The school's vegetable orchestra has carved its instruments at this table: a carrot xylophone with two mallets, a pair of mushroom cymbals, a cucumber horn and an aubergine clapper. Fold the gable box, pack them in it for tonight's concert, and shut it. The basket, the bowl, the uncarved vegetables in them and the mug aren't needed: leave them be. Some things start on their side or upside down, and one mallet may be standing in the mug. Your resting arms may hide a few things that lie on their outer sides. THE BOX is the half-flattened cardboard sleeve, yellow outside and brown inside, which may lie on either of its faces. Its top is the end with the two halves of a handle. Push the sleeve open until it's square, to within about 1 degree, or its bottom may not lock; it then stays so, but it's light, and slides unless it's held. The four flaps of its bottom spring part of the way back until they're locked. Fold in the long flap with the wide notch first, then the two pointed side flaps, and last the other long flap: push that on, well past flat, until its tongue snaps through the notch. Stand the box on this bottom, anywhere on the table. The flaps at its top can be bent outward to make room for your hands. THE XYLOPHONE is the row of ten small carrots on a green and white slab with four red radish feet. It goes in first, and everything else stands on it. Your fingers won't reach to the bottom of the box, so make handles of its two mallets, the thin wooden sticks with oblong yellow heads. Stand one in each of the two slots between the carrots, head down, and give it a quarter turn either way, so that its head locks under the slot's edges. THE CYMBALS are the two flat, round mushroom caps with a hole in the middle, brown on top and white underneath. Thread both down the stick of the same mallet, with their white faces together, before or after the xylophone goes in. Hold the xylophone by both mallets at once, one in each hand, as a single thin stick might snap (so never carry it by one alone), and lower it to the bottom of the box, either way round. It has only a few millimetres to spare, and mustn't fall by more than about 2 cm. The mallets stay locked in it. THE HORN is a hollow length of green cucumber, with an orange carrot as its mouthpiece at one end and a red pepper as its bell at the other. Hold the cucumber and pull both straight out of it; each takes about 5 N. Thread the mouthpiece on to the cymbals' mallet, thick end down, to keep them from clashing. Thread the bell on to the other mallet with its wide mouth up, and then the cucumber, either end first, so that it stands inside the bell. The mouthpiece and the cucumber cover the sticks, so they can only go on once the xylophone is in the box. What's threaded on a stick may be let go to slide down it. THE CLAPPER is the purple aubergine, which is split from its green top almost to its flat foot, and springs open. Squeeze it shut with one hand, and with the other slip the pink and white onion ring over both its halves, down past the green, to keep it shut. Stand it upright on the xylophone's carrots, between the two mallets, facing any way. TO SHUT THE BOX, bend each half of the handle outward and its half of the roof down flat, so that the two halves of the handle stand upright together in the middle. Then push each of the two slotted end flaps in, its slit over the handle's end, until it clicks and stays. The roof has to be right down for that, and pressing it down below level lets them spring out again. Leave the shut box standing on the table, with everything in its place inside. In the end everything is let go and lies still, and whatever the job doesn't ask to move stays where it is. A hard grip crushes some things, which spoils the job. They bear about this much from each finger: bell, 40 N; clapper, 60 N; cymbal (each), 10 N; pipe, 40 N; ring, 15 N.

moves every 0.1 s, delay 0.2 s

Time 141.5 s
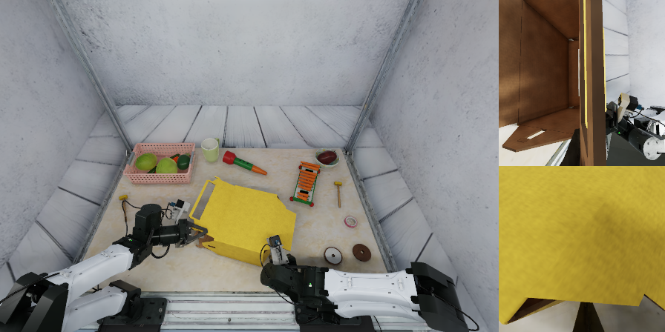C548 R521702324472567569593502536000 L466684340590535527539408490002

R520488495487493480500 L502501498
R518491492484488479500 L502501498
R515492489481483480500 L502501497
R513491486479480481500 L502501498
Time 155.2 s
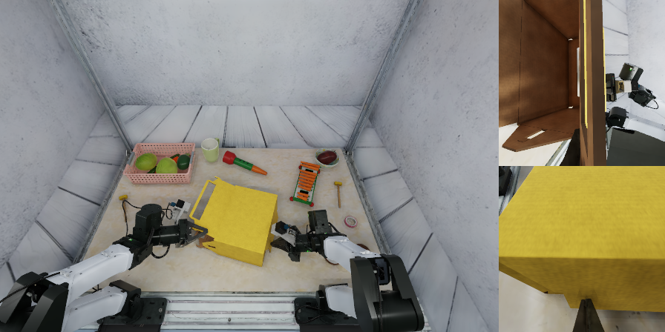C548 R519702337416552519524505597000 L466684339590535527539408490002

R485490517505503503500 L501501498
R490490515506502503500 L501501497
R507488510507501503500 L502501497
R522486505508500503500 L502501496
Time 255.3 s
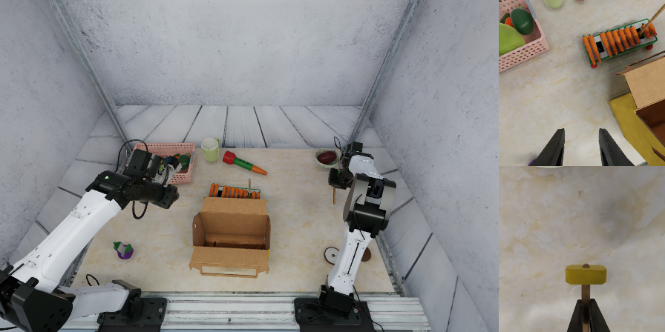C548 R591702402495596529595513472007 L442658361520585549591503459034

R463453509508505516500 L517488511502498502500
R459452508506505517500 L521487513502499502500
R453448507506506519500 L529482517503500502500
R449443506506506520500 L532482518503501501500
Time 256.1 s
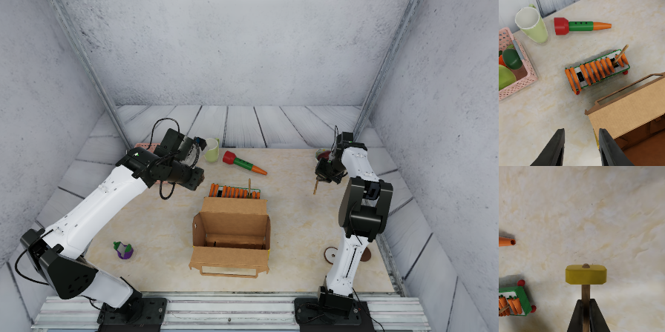C548 R570687401474592530583538458007 L463646371524581553588504453034

R449445499501506521500 L530484517503501501500
R449446498500506521500 L530484517503501500505
R449449497499505521500 L531485516502501500505
R450450497498505521500 L531486515502501500500
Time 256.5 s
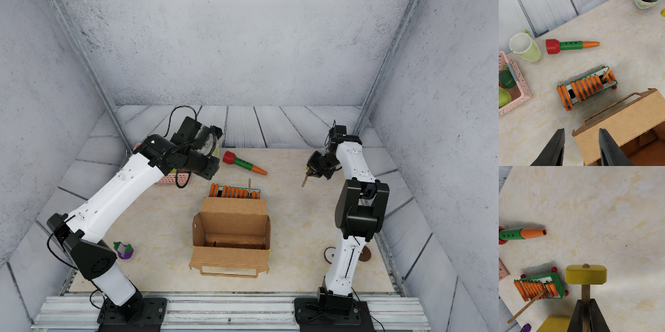C548 R557679400462588528572547450007 L475639377528578555586505449036

R448454496497505522500 L519493510
R445459495495505523500 L506502504499498503500
R451465495496504520500 L496506500499497504500
R450468496495504521500 L495505501499497503500
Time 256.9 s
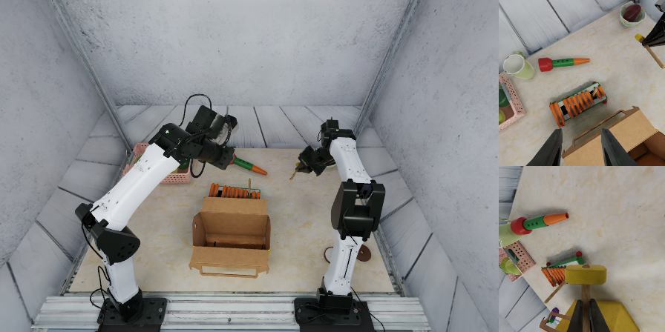C548 R544673399450583524560553441007 L484635380532576556585504447039

R448470497494504521500 L497504502500498502500
R455472498495503519500 L498504502500498502500
R452474498493503520500 L498503502
R450477499491503521500 L499503502
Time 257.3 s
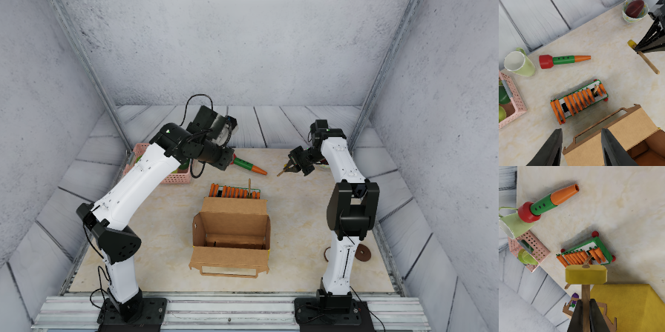C548 R532670396440578519549554432007 L483635380530577556585505448039

R456479500493502518500 L500503501
R452482499490501518500 L501502501
R450483499488502519500
R456483501491501517500
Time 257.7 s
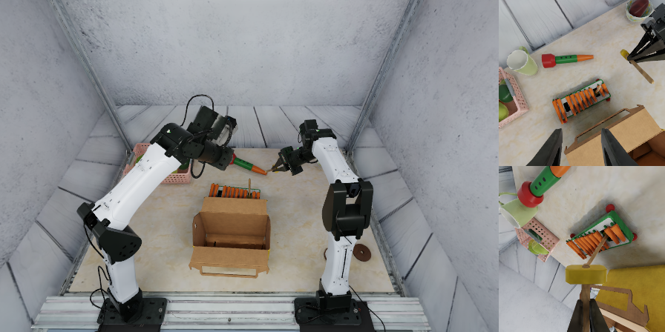C548 R521669394431572513539551424007 L482636381528577557586506449039

R453480500489500518500
R451479499487500518500
R458479500490500516500
R457480497488499516500
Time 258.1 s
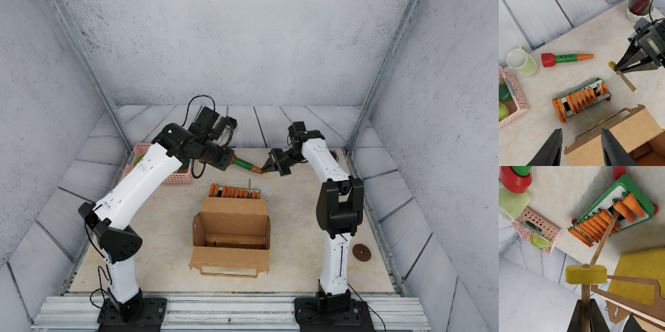C548 R509669394424565505531543415007 L482636381528578556586506449039

R459478497489499515500
R460479498489499515500
R468480497492498513500
R472480498493498512500
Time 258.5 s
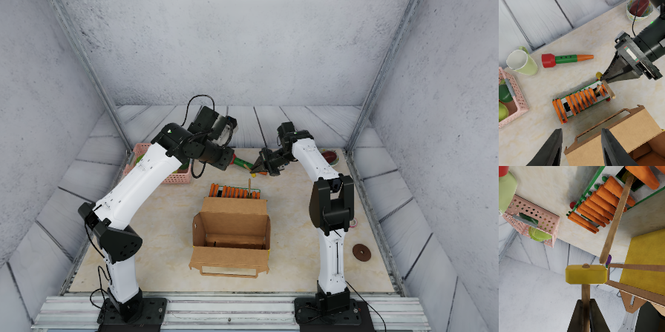C548 R499669392419559498526533409007 L482636381528577557586506449039

R475479499495498511500
R474479499495498511500
R475480497495497510500
R476481498496497510500
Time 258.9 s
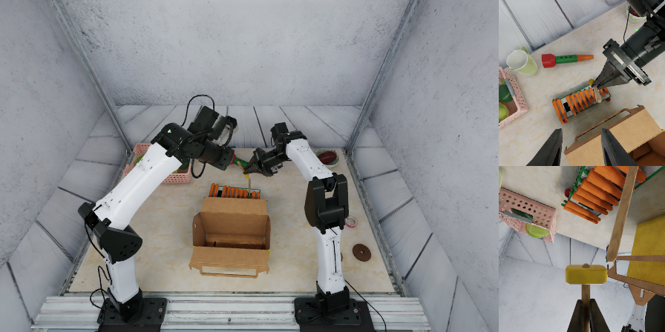C548 R494668392417555494524526406007 L482636381528577557586506449039

R479481498497497510500
R480482497497497509500
R479481497497496509500
R481481498499496509500
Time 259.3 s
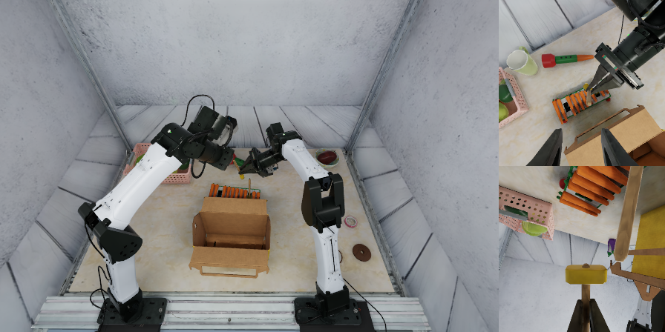C548 R490668391415552491523521405007 L482636381528577557586506449039

R484482497499496508500
R488483496500497508500
R489483497500497507500
R490483497501497507500
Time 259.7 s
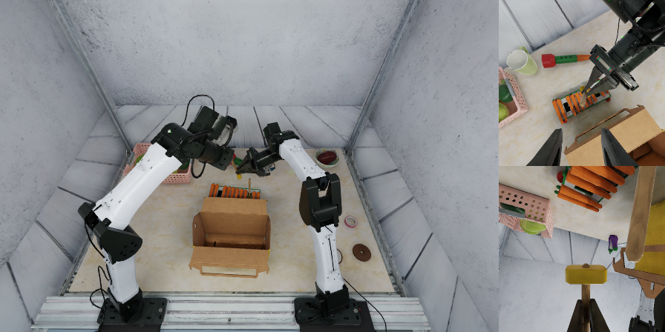C548 R488668392414551490523520405007 L482636381528577557586506449039

R490483496501497507500
R491485497501497506500
R493489498501498505500
R496492500502499503500
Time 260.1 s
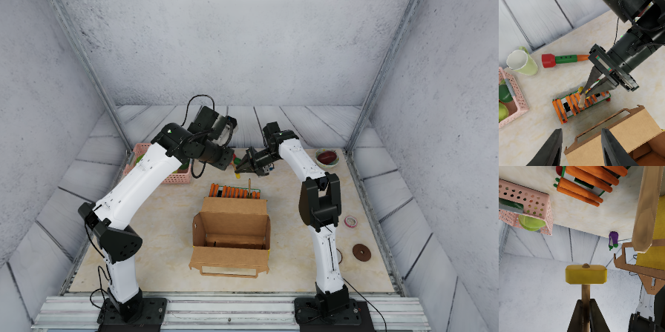C548 R487665391413547488524520405007 L482636381528577557586506449039

hold
hold
hold
hold
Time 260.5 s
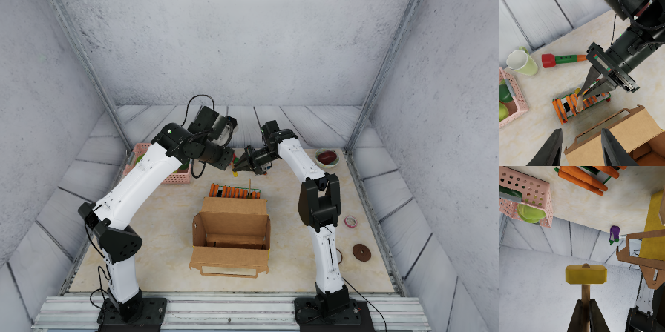C548 R485663391411545488524522405007 L482636381528577557586506449039

hold
L501509506
R501501499 L502516512501501500500
R501501499 L503521516
L503517517503502499500
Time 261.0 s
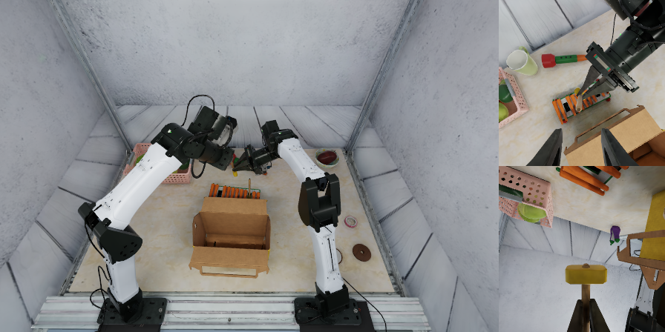C548 R485663391411545488524522405007 L483638381528578556586506449039

L502506515505501497500
L503503514505501497500
L503499511504501497500
L503498511504501497500
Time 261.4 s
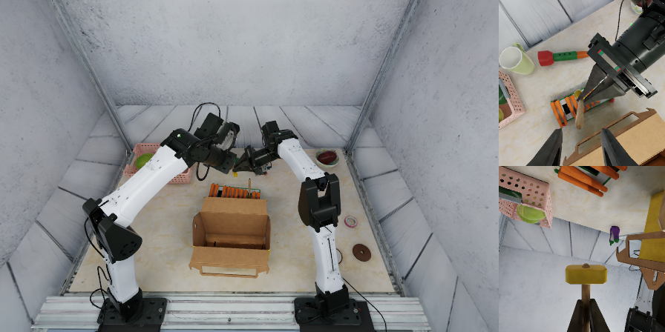C548 R485664391411545488524522405007 L484645384527579555585507448039

L502501510503500498500
L501503509
L501507509
L501509510
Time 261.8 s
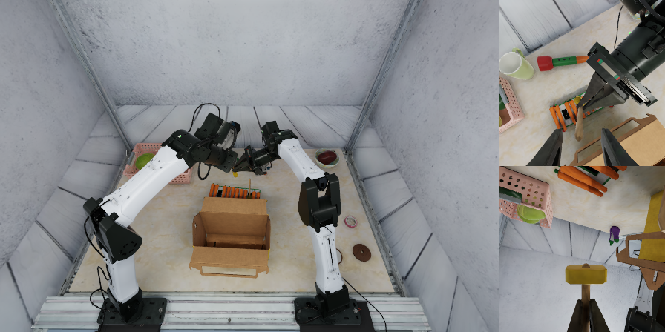C548 R485664391411545488524522405007 L485644386530576557585506448039

L501510509501500500482
L500509508500500500482
L499506507501500500491
L499504506
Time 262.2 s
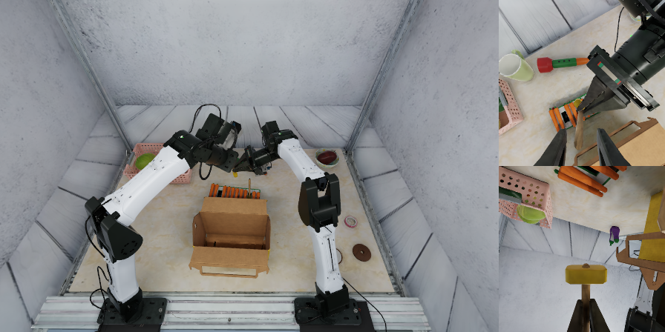C548 R485664391412545488524522405007 L486646387530576557585506448022

L499503506
L498504505
L498502504500500500478
L499501502500500500478
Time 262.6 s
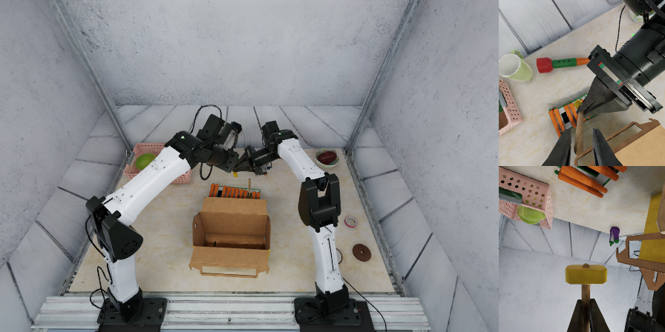C548 R485664391412545488524522405007 L486646388530576558585506448022

L500499501500500500493
L500499501501500500494
L500499501501500500494
hold
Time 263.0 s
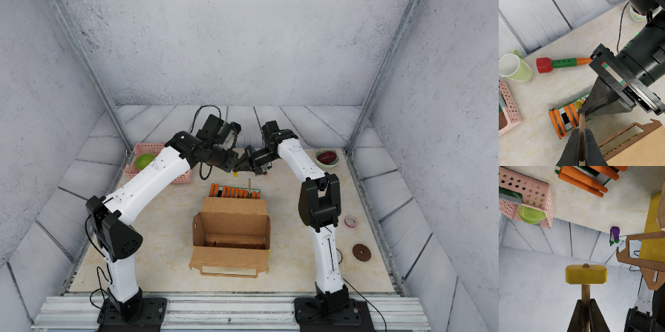C548 R485664391412545488524522405007 L485647388530576557585506448006

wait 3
R500500499499500500529
R500500499499500500529
R500500499499499500517
hold
L498500499
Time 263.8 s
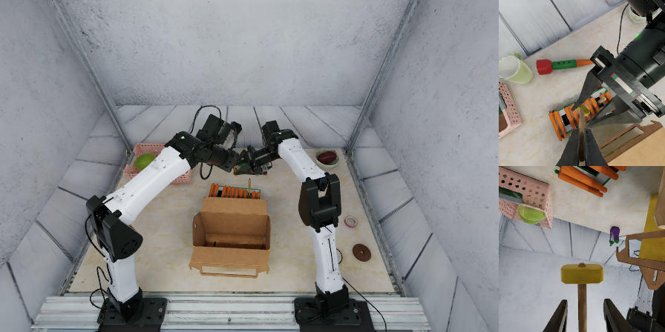C548 R486664391412545488524521405035 L486647389531575558585506447006

R499500503 L498500499
R512495505 L498500499
R526491506501500500500 L498500499
R537490507 L499500499
